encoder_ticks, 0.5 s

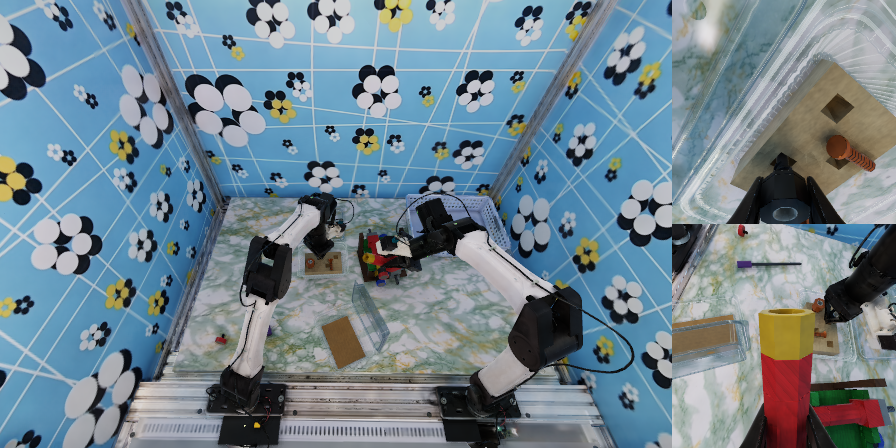R joints 21 94 81 -53 -44 -72, 308 -64 211, 3 75 -66, 97 13 19, 26. L joints -22 134 119 -74 0 27, 430 136 63, 1 1 -100, -75 -66 -2, 28. Camera -124 65 896, 64 1 -77, 1 -100 0
2283,3123,2971,1442,1548,1226,26,1795,3576,3406,1203,2053,2355,28

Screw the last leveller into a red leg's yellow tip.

2283,3123,2971,1442,1548,1226,0,1799,3544,3481,1101,2060,2347,0
